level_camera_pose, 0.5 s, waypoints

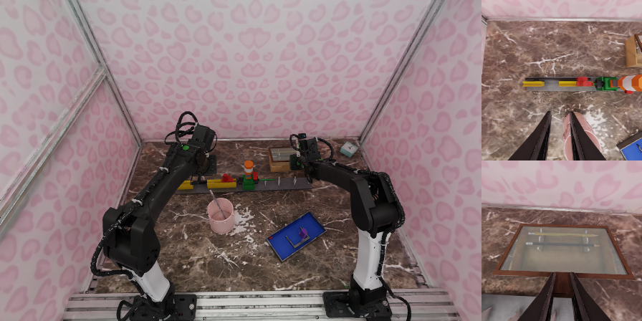R 242 795 656, -4 69 72, 100 0 6, 25. L -138 676 518, -2 87 50, 100 0 4, 28. Camera 883, -1 77 63, 100 1 0
R560699414496569572600500506025 L466669380498587550600500504028

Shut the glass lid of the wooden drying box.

R561707412496571570600501504021 L465669380498587550600500504028
